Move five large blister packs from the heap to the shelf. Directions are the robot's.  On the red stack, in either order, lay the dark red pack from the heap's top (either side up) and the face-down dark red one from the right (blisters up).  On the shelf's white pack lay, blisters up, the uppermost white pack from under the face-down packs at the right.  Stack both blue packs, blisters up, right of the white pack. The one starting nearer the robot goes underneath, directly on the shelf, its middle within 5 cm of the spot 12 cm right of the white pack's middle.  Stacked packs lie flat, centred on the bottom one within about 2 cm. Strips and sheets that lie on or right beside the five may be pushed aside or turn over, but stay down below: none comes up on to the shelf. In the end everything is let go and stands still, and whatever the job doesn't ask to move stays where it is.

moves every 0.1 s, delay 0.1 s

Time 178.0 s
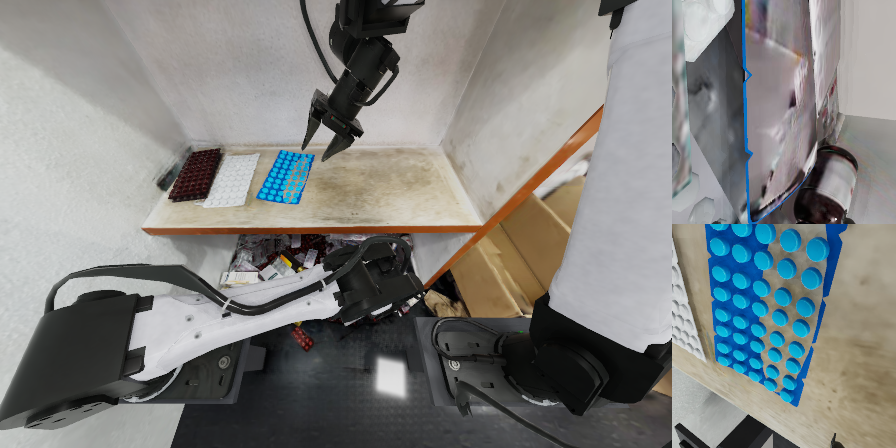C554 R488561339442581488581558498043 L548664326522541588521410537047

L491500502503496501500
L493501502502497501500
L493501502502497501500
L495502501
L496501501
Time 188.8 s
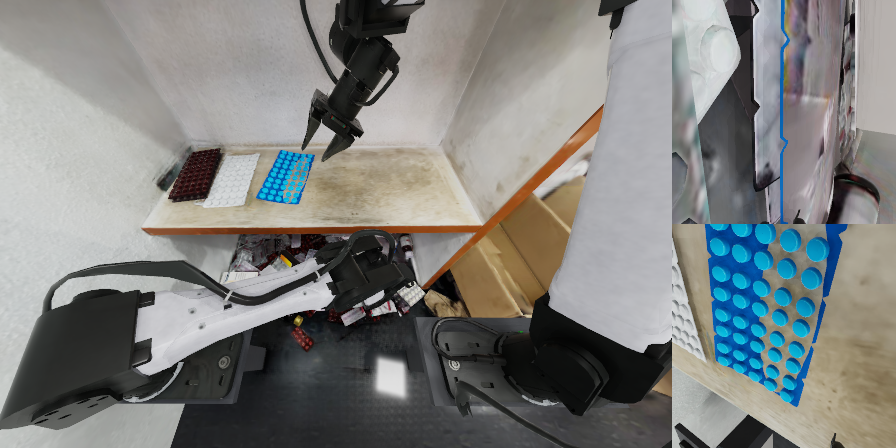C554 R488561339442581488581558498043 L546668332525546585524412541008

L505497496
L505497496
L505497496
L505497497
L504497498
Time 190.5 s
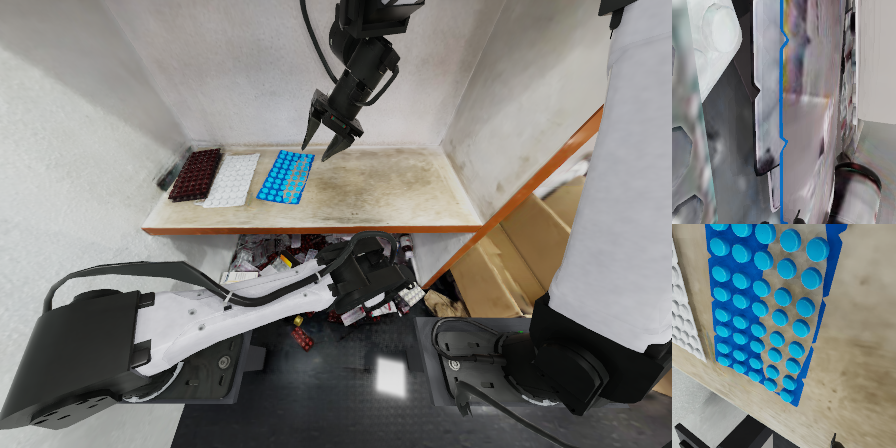C554 R488561339442581488581558498043 L547668331527546585524412540008

L502499501498500500518
L503500500497500501510
L501502499496500501500
L499504498497500500500
L498505498
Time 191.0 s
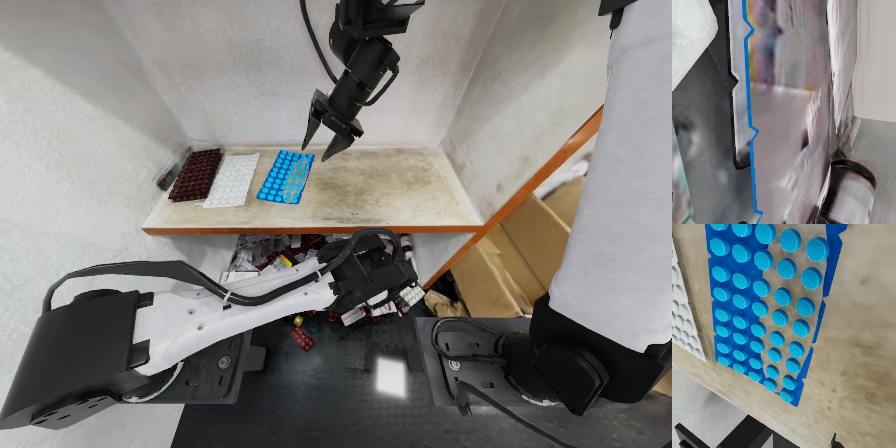C554 R488561339442581488581558498043 L549666331527547584526412541025

L497507498497499500500
L497508498497499500500
L499507498497500500500
L501505498
L500506498
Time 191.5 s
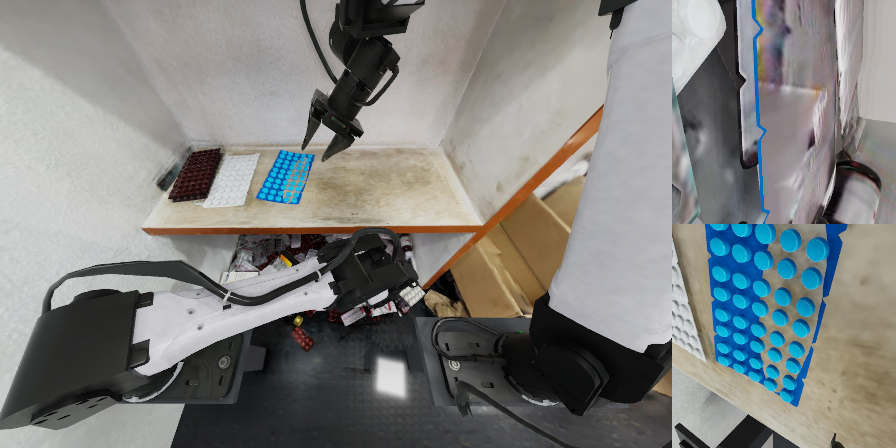C554 R488561339442581488581558498043 L549667331526548584526413542025

L500507498497500499500
L499507498
L498507498
L498506499
L497506499
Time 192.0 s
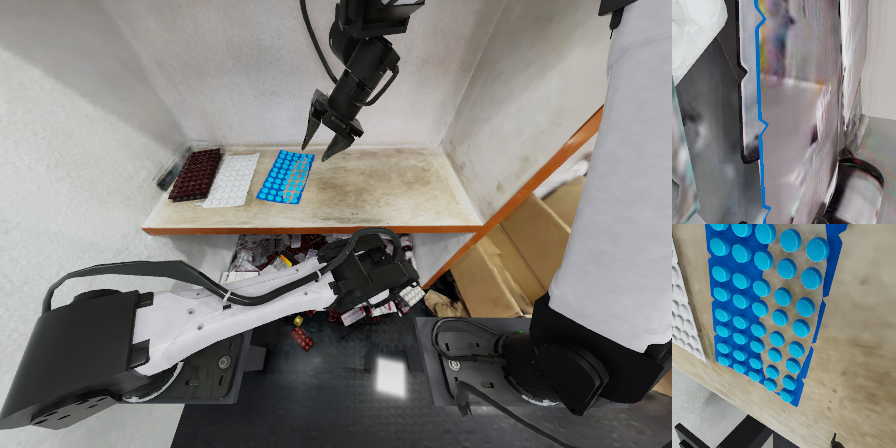C554 R488561339442581488581558498043 L549667331527549583526414543025

L497506499
L497506499
L496505499
L495505498
L494506498
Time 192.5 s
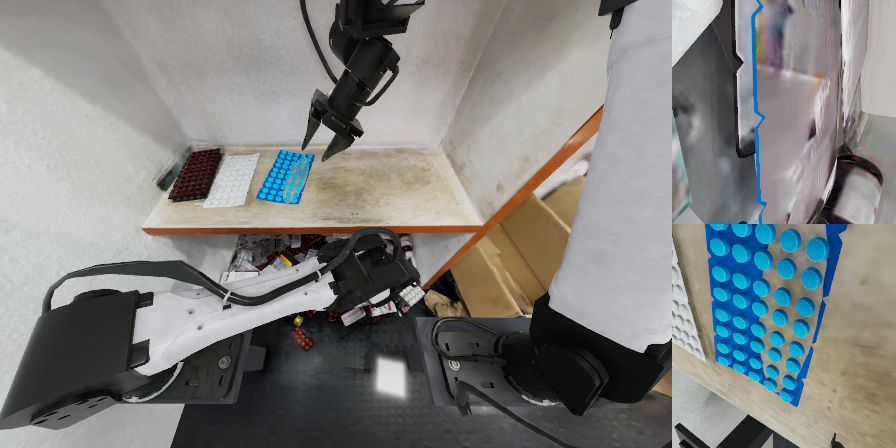C554 R488561339442581488581558498043 L550667331527550582525414544025

L494506498
L495506498
L495506498
L495506498
L495505498
L495505498
L496504498
L497504498
L498502499
L498502500
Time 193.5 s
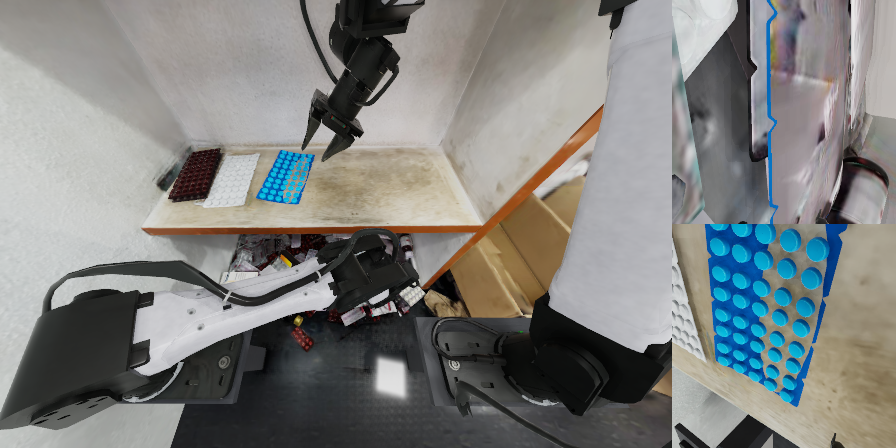C554 R488561339442581488581558498043 L550668331527550582525414544025

L498502500
L498502499
L499501499
L499501499
L498502499
L498501499
L499501499
L498502499
L498501500
L499502501
L499502502
L500503503501500500500
L501503503
L500503504
L500504504
L500504505501501501500
L499504505
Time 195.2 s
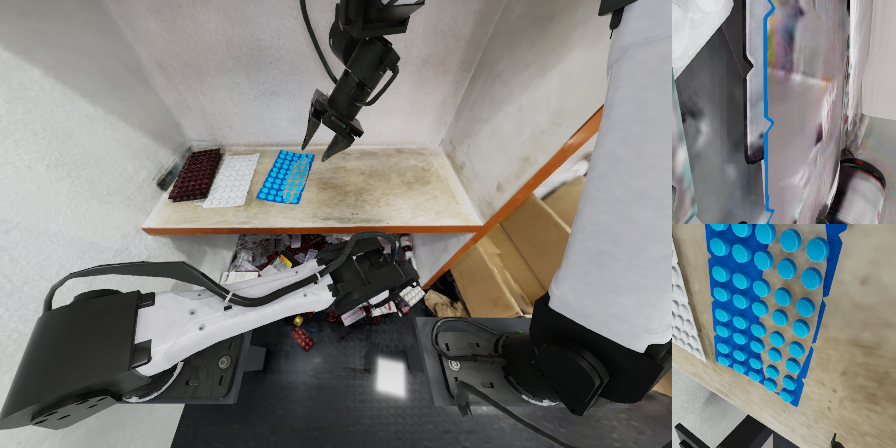C554 R488561339442581488581558498043 L550668331527548583523413543025

L498505505
L498505506
L497505507
L497505507500501502500
L497505505
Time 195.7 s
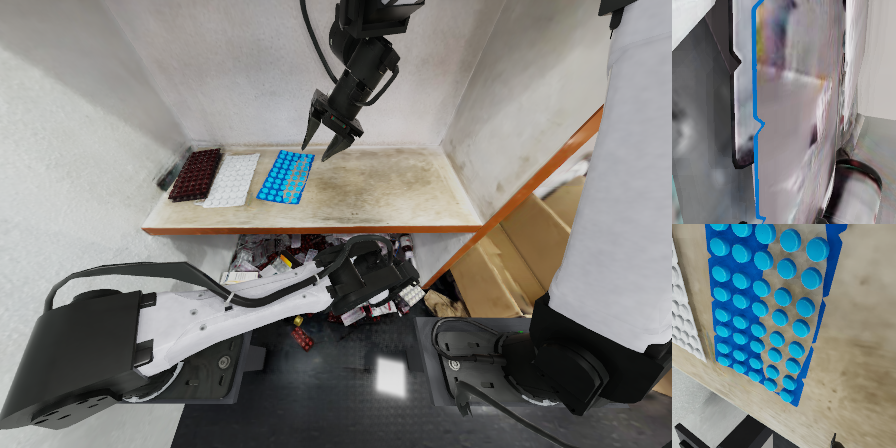C554 R488561339442581488581558498043 L551668333528547584522412542025

L496505504
L496505503499501503500
L496505503499501503500
L496505503
L497504503
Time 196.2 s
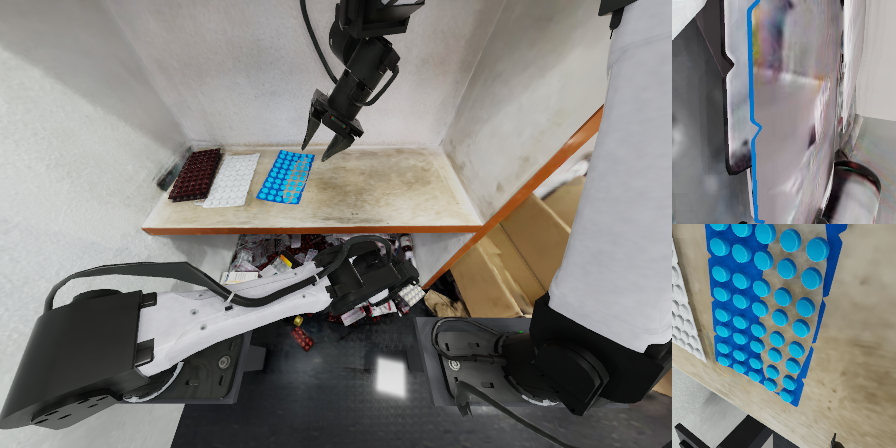C554 R488561339442581488581558498043 L552668333528546584522412541025

L497504501
L497504500
L496504499
L497504499
L497504499
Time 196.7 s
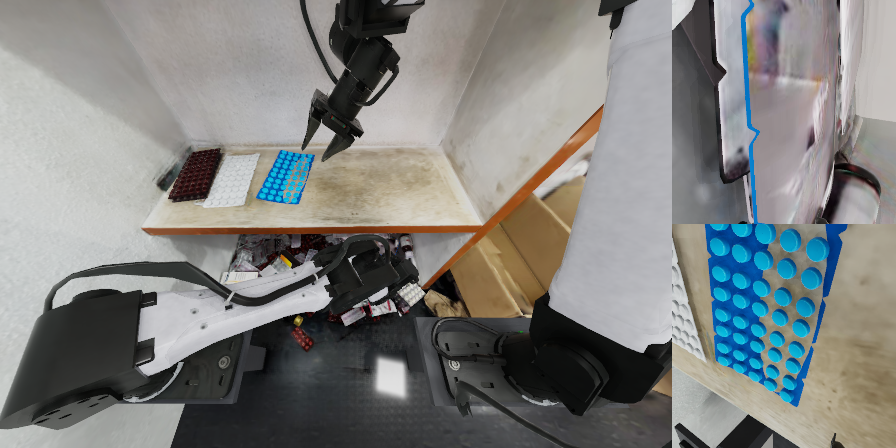C554 R488561339442581488581558498043 L552668334528547584523412541025

L497504499
L497504499
L497503499
L497503499
L497500500501500500495
L498496500502501499495
L498493500502501499494
L498489501503501499494
L500486501505502499494
L503482501506503499500
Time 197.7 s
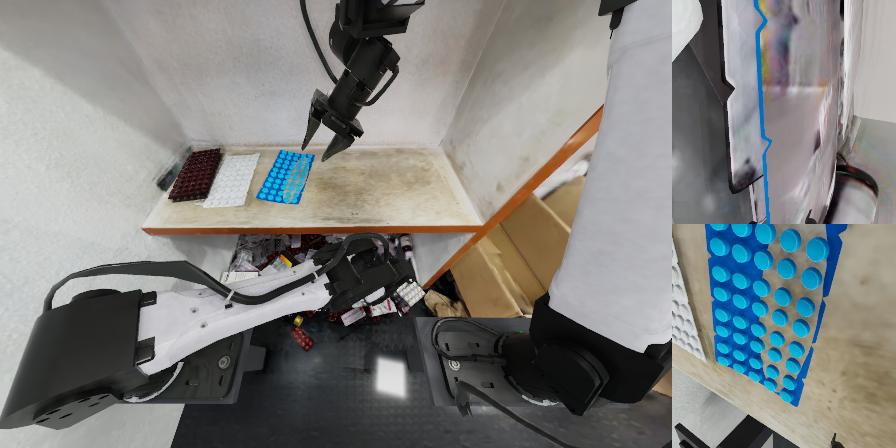C554 R488561339442581488581558498043 L550668334531545584522411540016

L505479501507503499500
L508476502507503498500
L510477503506502498500
L512478504505501498500
L514478505504500497500
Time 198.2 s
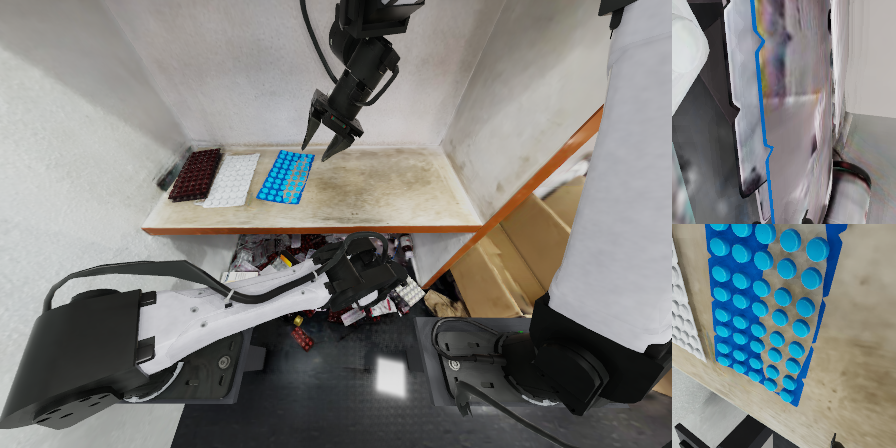C554 R488561339442581488581558498043 L547668333534541585524409535014

L514478506504499496500
L514477506503499496500
L515477506503499496500
L515478506503499496500
L516478506503499495500
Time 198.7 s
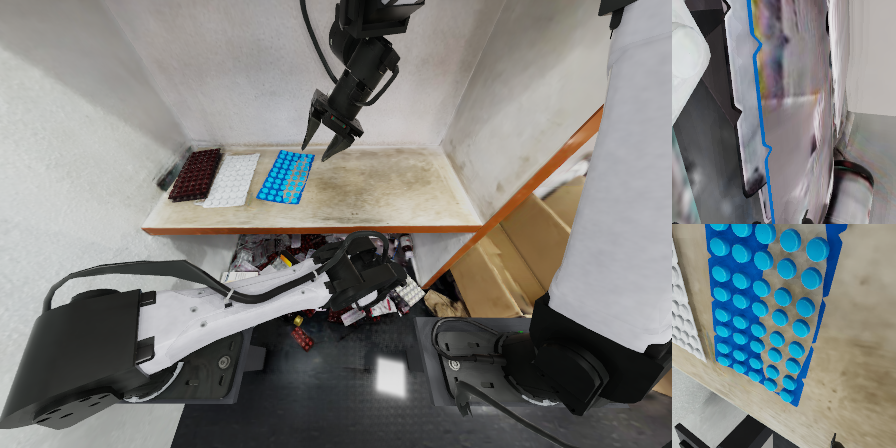C554 R488561339442581488581558498043 L547668333534542584526410534014

L515479506503499495500
L514481506503499496500
L509488504502499497500
L503496501
hold
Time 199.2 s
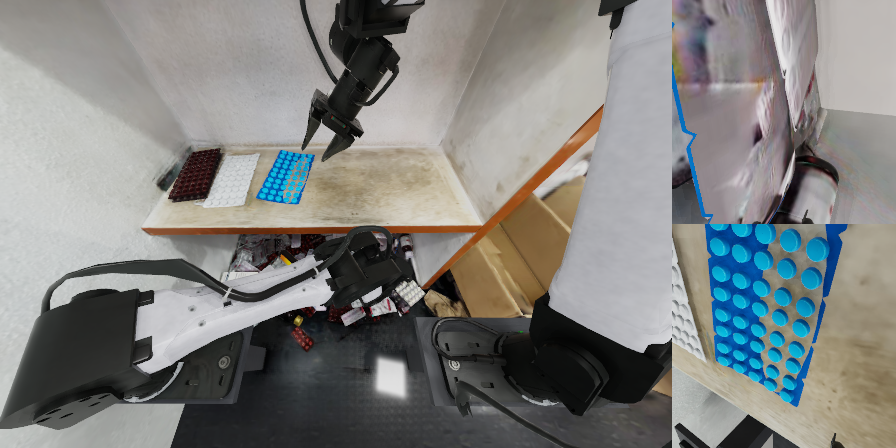C554 R488561339442581488581558498043 L550662335534538586522408532014

hold
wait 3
L500501499
L500502499
L500502498
L499503498
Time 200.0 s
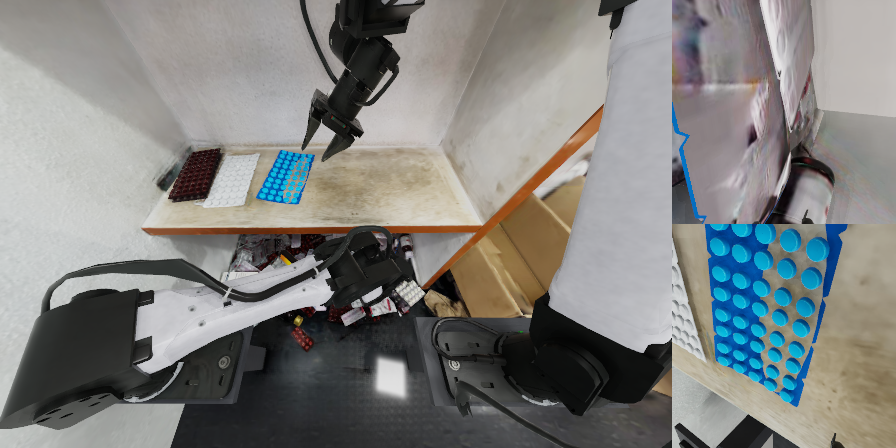C554 R488561339442581488581558498043 L551661335534537586522408532014

L498504498
L498504498
L498503498500500501495
L498503498500500501495
L498503498500500501495
L497503499500500501495
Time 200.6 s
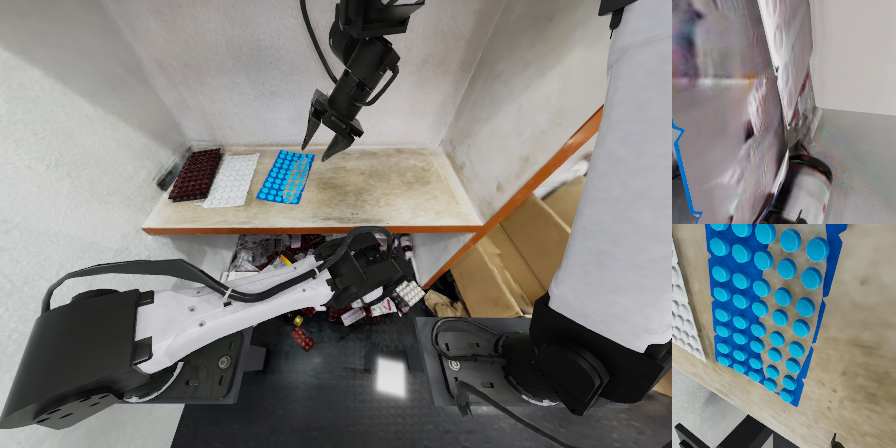C554 R488561339442581488581558498043 L551661335534537586521408532008

L497503499500500501495
L497503499
L497503499
L497503499
L498503499
L498503499
L498502500
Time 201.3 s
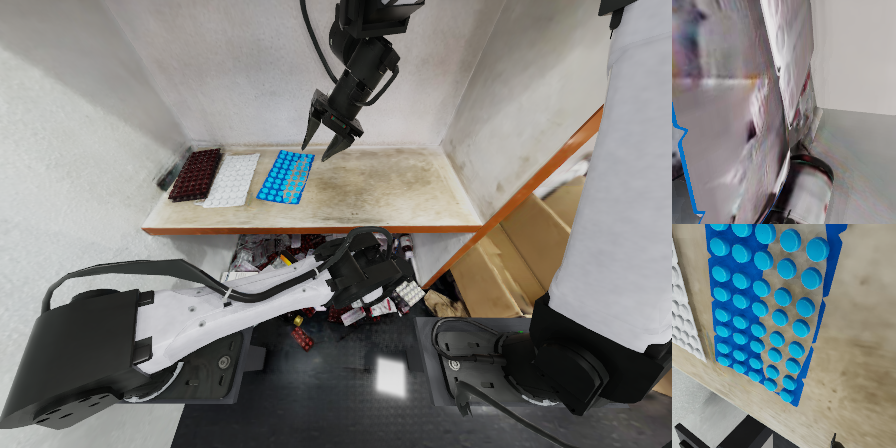C554 R488561339442581488581558498043 L551662335534537586521408532000

hold
hold
L499496498501500499500
L497492495502500499500
L494494490502501500500
L493495487
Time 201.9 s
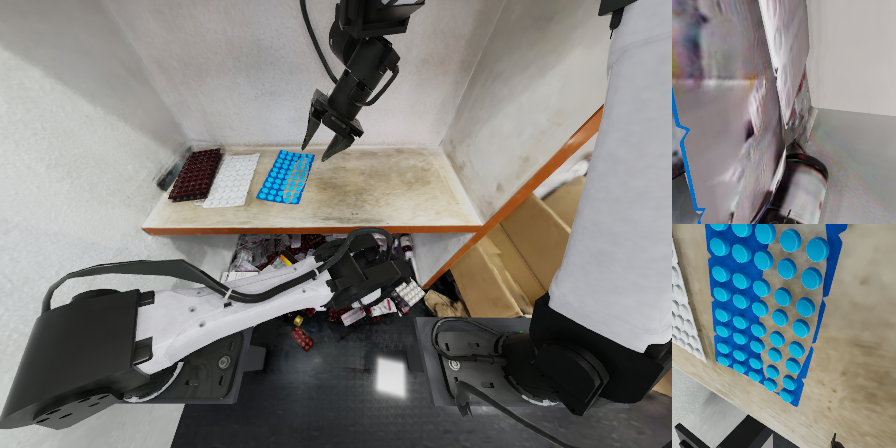C554 R488561339442581488581558498043 L550661334535535587520407530000

L498491488
L500488490
L504483492502501499500
L507480493502501497500
L509478493502501497500
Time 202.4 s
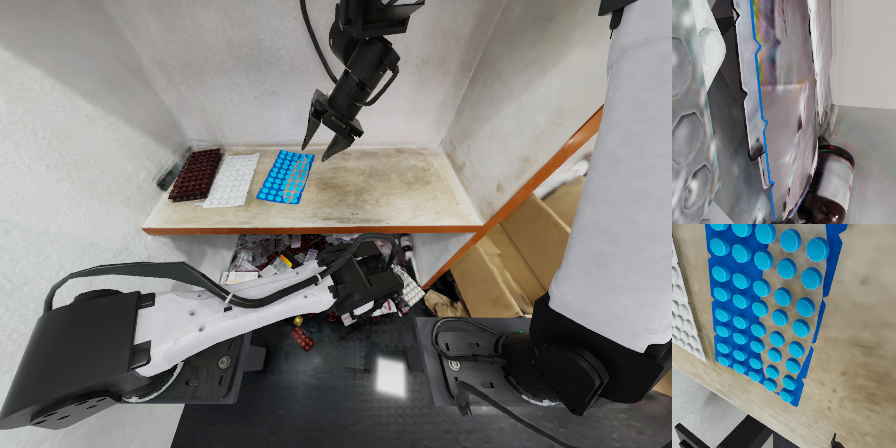C554 R488561339442581488581558498043 L544664327535537586523407530000

L508479493502501497500
L508479494503501497500
L508480495503500497500
L508481497502500498500
L508481497502500498500
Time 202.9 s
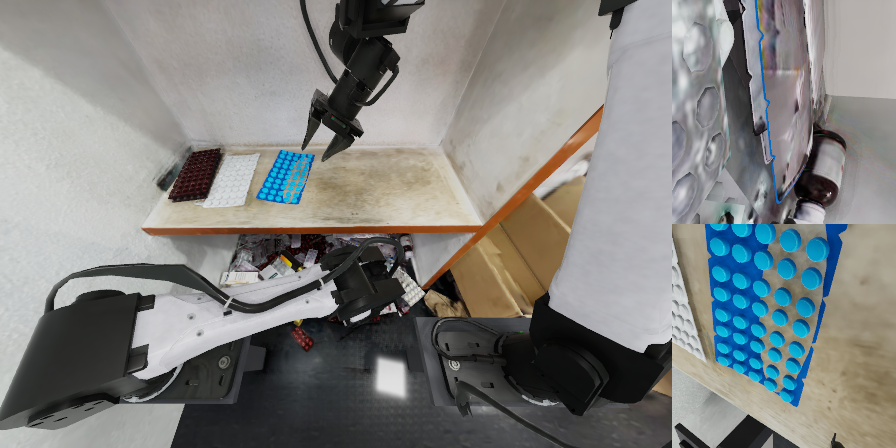C554 R488561339442581488581558498043 L542662322537535586523407528000

L508479498502500497500
L509479498503500497500
L510480499502500497500
L511482501502500498500
L511483503
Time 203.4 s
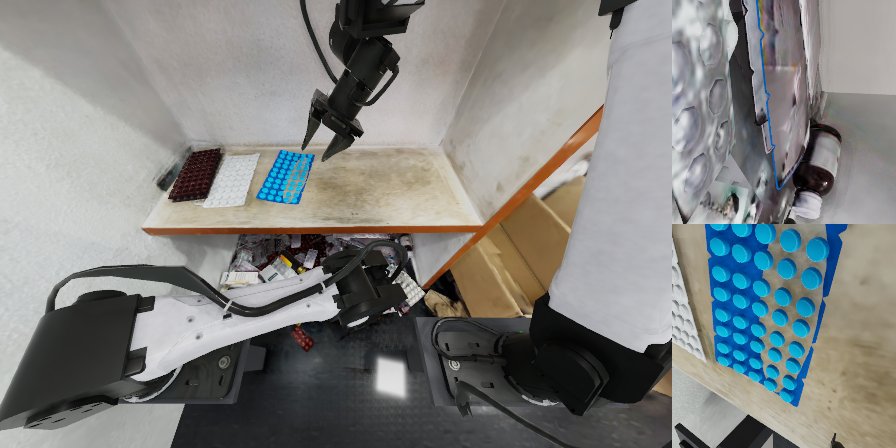C554 R488561339442581488581558498043 L541661320537533587522406526000

L512483504501500497500
L512483504501500497500
L512483504
L512485504
L508490502
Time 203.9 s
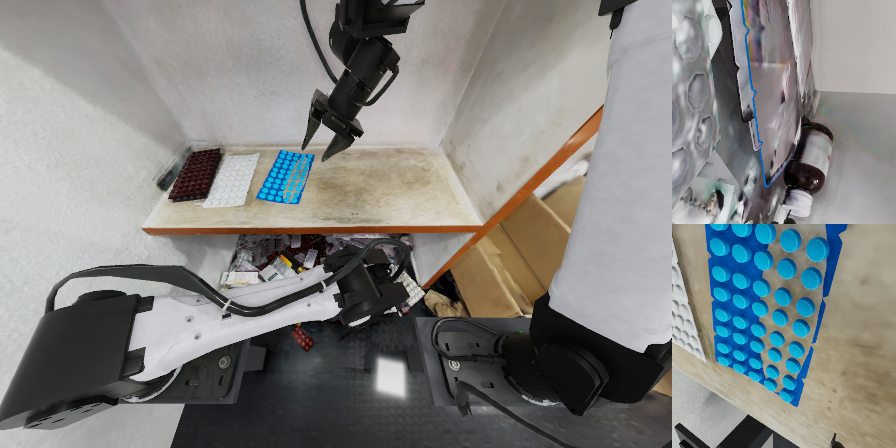C554 R488561339442581488581558498043 L543659320538532587521406525000

L502497500
L498502499
L498503499
L498502499
L498502499
L498502500
L499502500
L499502500
L499502500
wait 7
L502504505496501501524
L505507511492502503524
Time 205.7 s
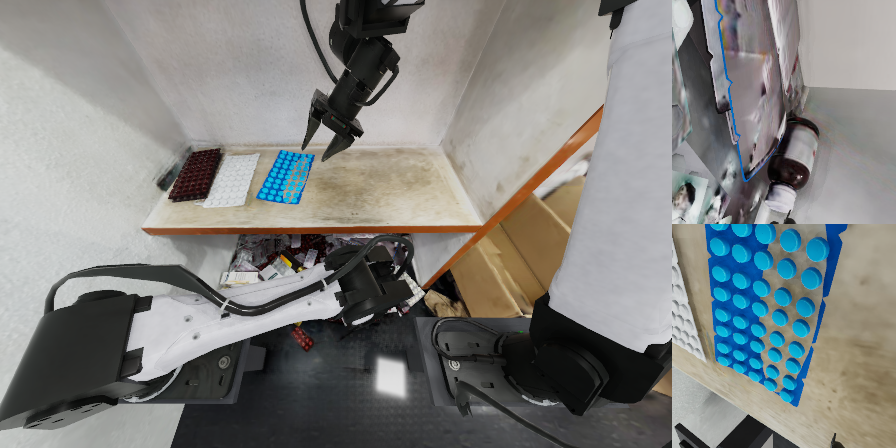C554 R488561339442581488581558498043 L544657321538531587521405525005

L509507516489502502514
L514501522488502499500
L521495524488501496500
L524494524488502495500
L523496520490502495500
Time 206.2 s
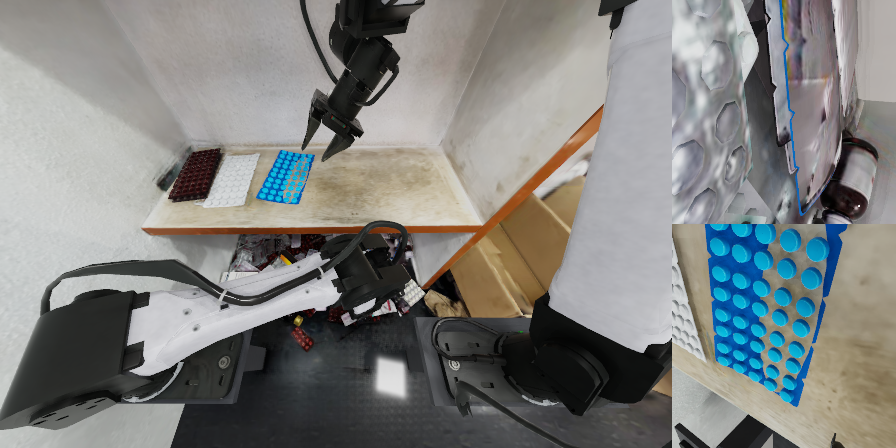C554 R488561339442581488581558498043 L542665324534548581531413539023

L519498517492501495500
L516498513494501495500
L512496510496501496500
L508500509497500497500
L505503508497500498500
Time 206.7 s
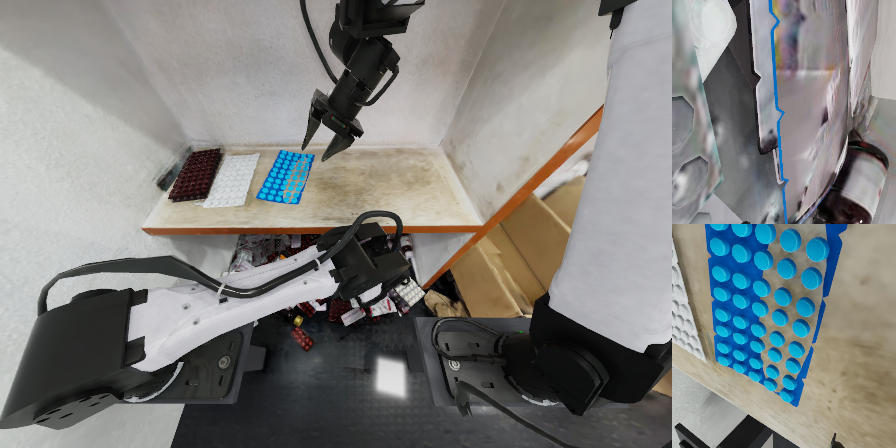C554 R488561339442581488581558498043 L547666328536554576530416546023

L505505508497500498500
L499511506497500500500
L495514504497500501500
L491515502497500502500
L490514500497500502500
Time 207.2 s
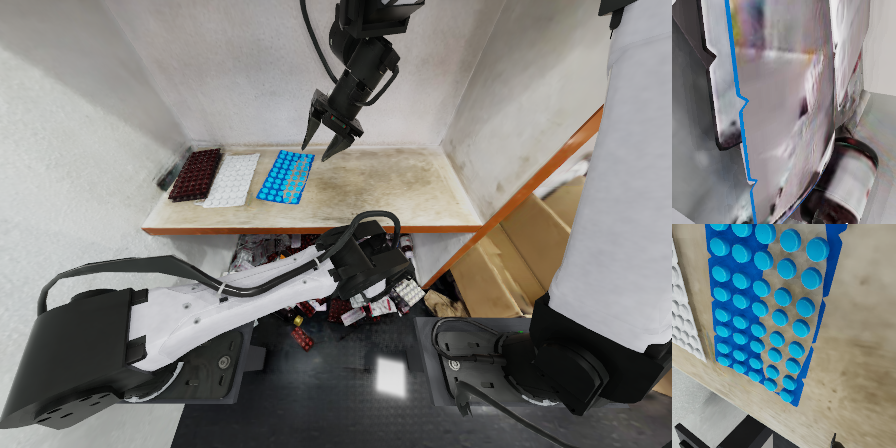C554 R488561339442581488581558498043 L551665331537554576528416546023

L491511501497499501500
L492510501
L492510501
L492509501
L492509500
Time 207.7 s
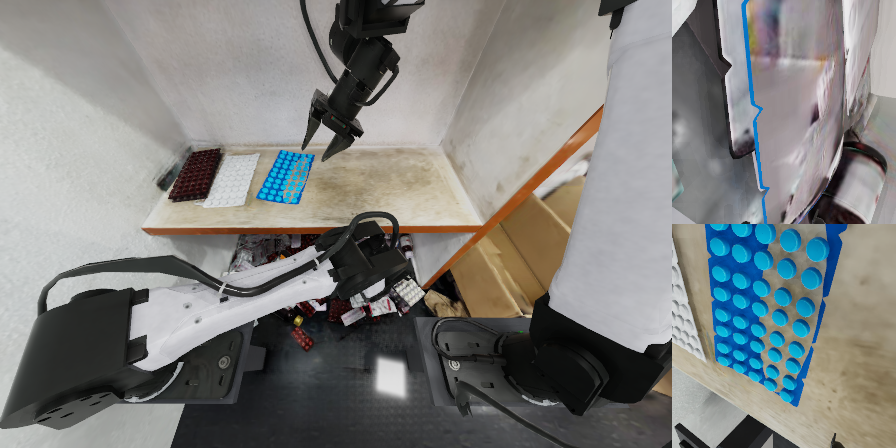C554 R488561339442581488581558498043 L550667331536555575528416547023

L495506499
L498503499
hold
hold
hold
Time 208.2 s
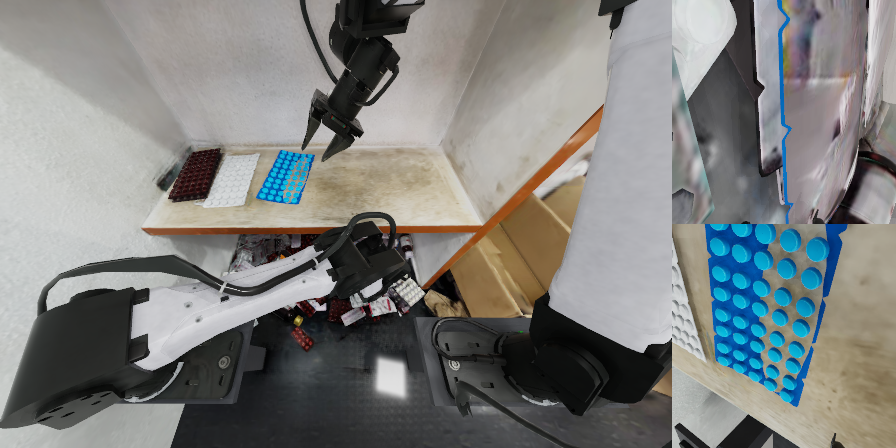C554 R488561339442581488581558498043 L548669331536556575528417549023

L500500501
L500501502
L501502502
L500503502
L500503501
L499504501
L498503501
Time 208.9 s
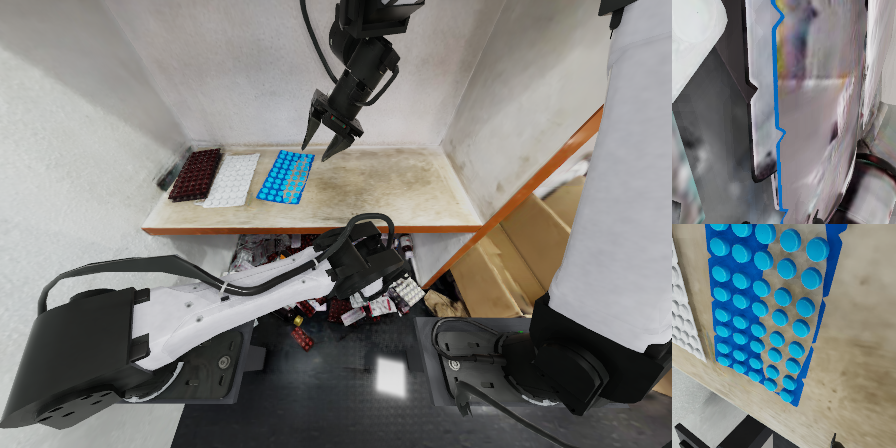C554 R488561339442581488581558498043 L549669332536556575528417548023

L498503500
L498504500
L498504501
L498505502500499501500
L498505502
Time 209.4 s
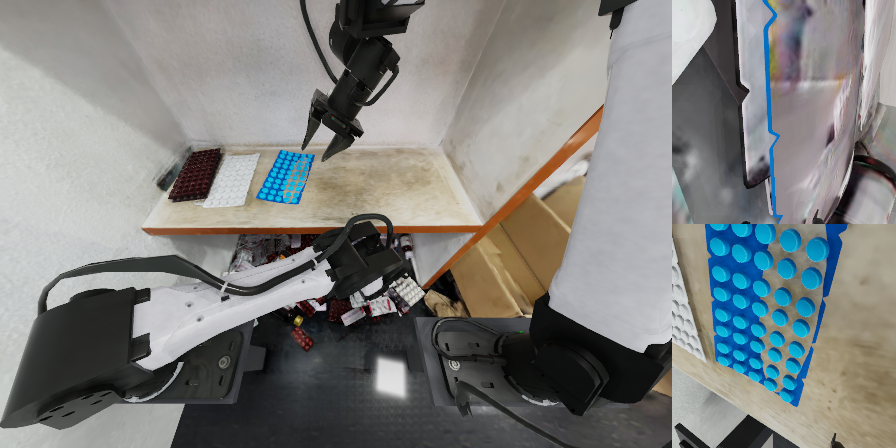C554 R488561339442581488581558498043 L550669333536555575527417548023

L497505502
L496505502
L496505502
L496505502
L497505502500499502500
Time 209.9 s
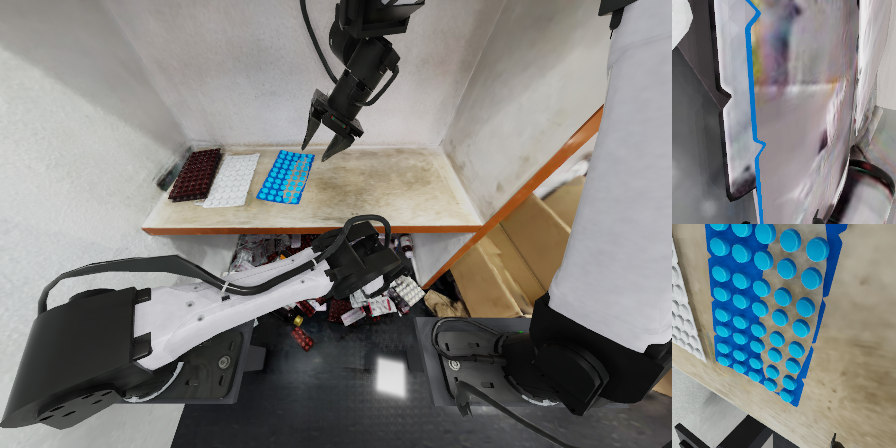C554 R488561339442581488581558498043 L551669335536555575526416548023

L497505502
L496505501
L495505500
L494505499
L494505499
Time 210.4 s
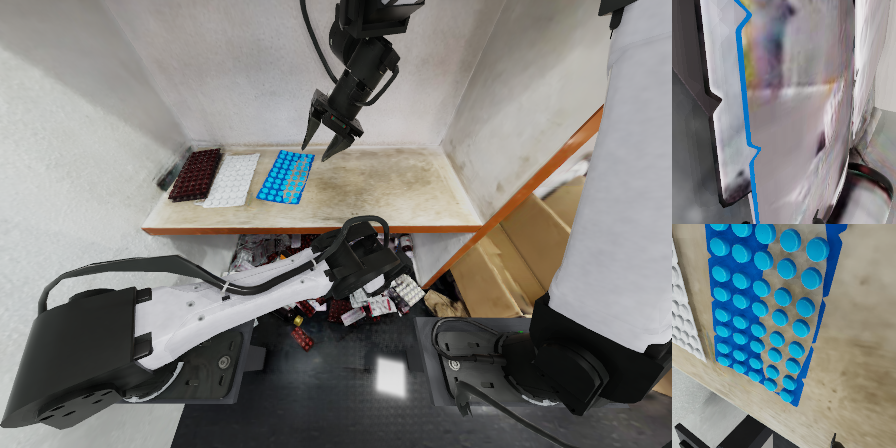C554 R488561339442581488581558498043 L551669335536555576526416548023

L494505499
L494505499
L494505499
L494505499
L495505499
L495505499
L495505499
L495505498
L495504498
L495504498
L495505498
L495505498
L496504498
L496504499
L496504499
L496503499
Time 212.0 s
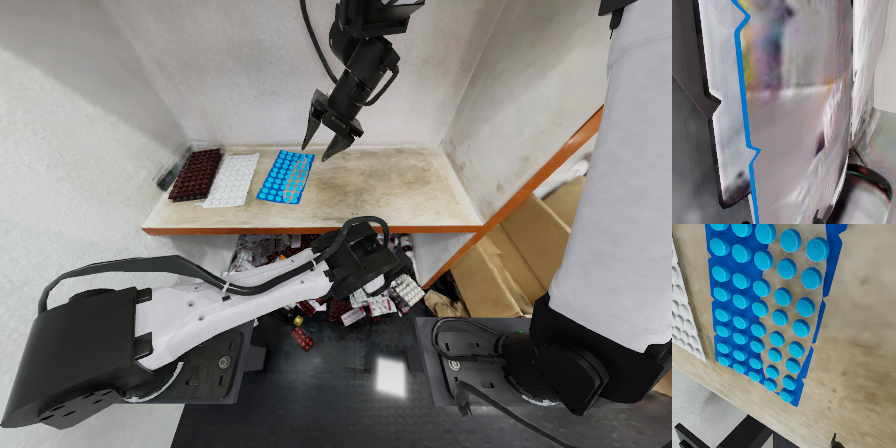C554 R488561339442581488581558498043 L551669336536554576526416548023

L497503499
L497503499
L497503499
L497503499
L497503499
L497503499
L497503499
L497503499
L498503499
L498502499
L498502499499500500495
L498502499499500500495
L499502499500500500494
L500501499500500500494
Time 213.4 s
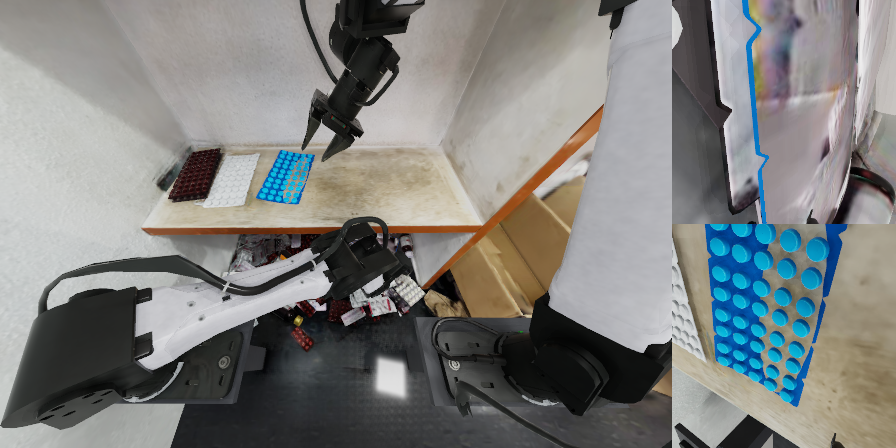C554 R488561339442581488581558498043 L551669336535554576526416548017

L500500499500500500494
L501499500500500500494
L501499500500500500495
L501499500500500500495
L501499500500500500507
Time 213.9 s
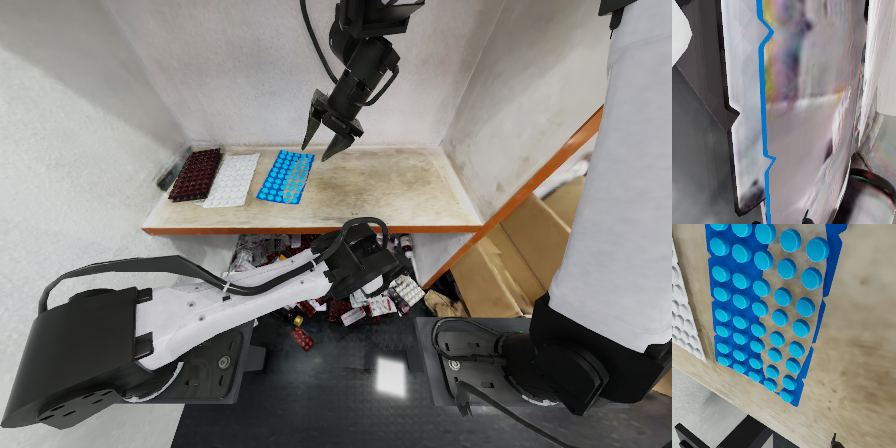C554 R488561339442581488581558498043 L550670336535554576526416548015

hold
hold
hold
L501494500
L501489500499501500500
L503483501
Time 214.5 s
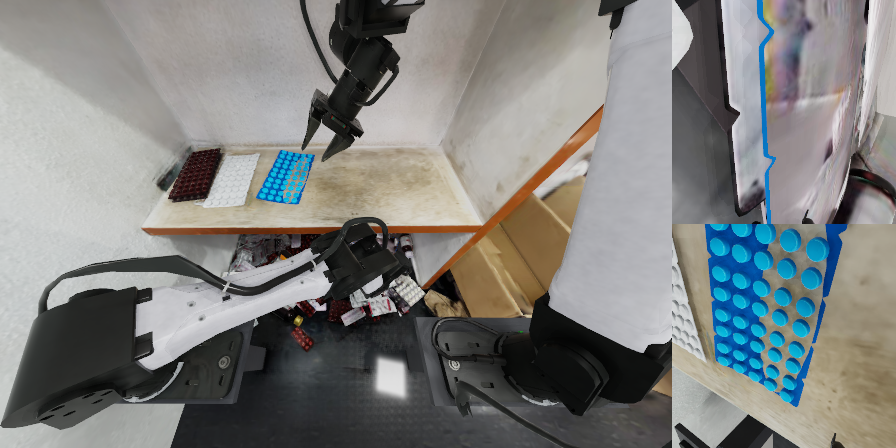C554 R488561339442581488581558498043 L550670335534555576527416548015

L507479502
L512474503498501497500
L516470504497501496500
L519467505497501495500
L522464505497501494500
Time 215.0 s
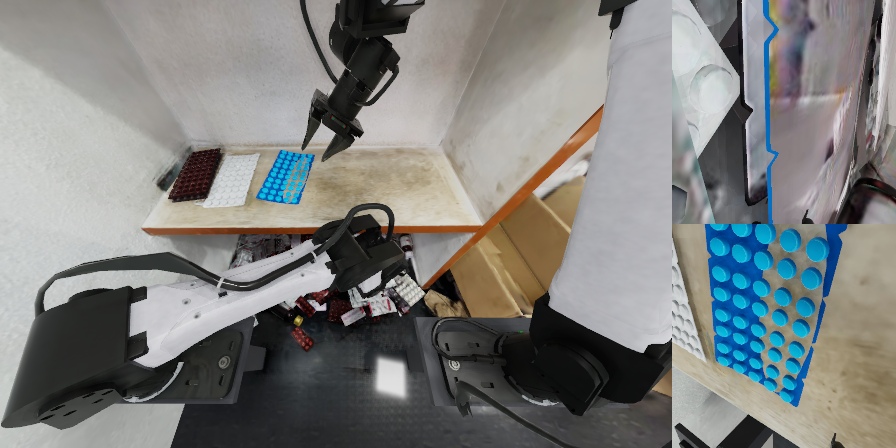C554 R488561339442581488581558498043 L544669333530560574532420552014

L525462506497501493500
L528458508497500492500
L531460510499501490500
L534462512502501489500
L536464513503501488500
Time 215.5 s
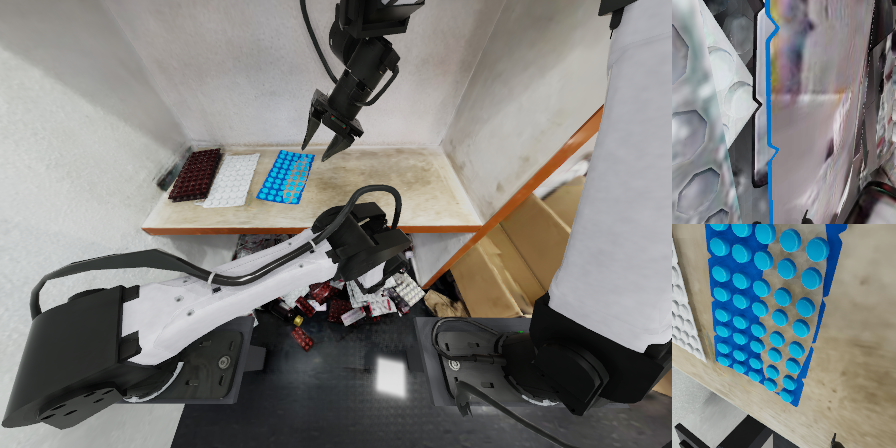C554 R488561339442581488581558498043 L541667331526567570535426558014

L535465513503501489500
L535465513503501489500
L536464513503501489500
L534466512503501490500
L530469512503501491500
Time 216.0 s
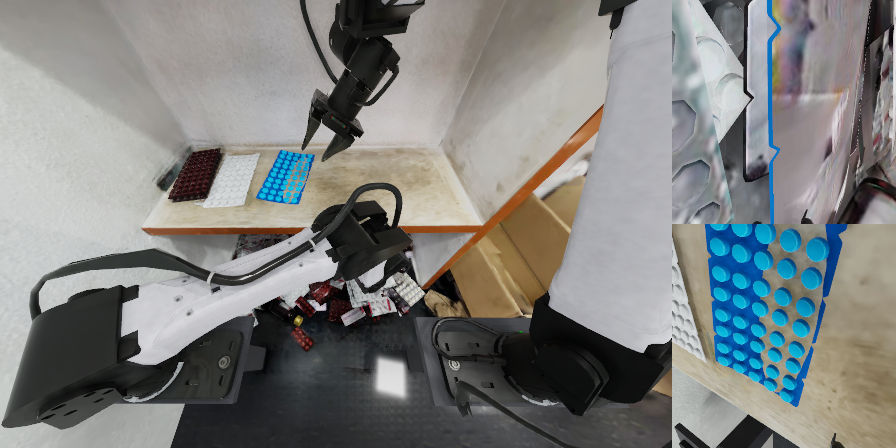C554 R488561339442581488581558498043 L542665332528567569533426558013

L522476509503501493507
L513486505503500496500
L506495502
L500500500500500500507
L500500500
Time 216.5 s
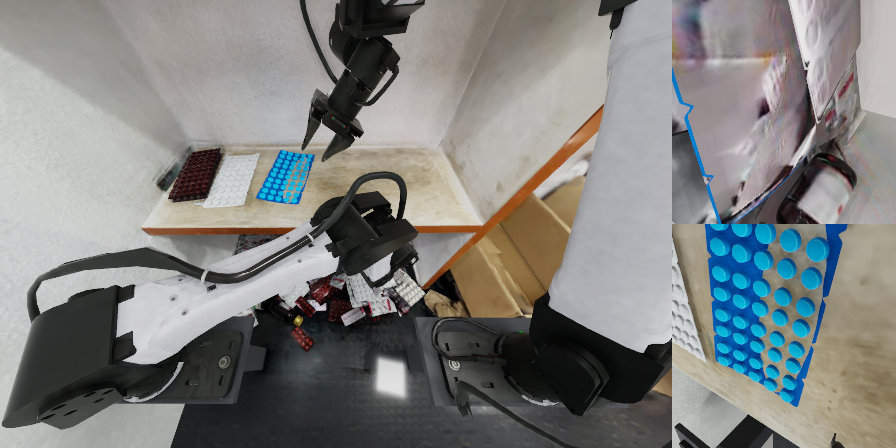C554 R488561339442581488581558498043 L548659334532563570529423556009

hold
L500500499500500500507
hold
hold
L500500500500500500507
